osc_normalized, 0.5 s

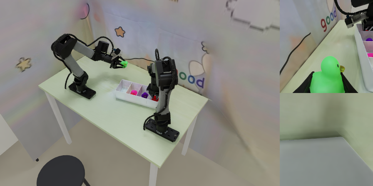R 186 -161 38, 0 -4 -100, 18 -98 4, 23. L 271 141 132, 42 -84 -35, -91 -39 -15, 43. Camera -690 -594 1057, 60 38 -71, 53 -85 0

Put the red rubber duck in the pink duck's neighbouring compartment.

[-0.032, -0.002, 0.148, -0.003, 0.004, -0.001, 0.59, 0.000, 0.000, 0.000, 0.000, 0.000, 0.000, 0.15]
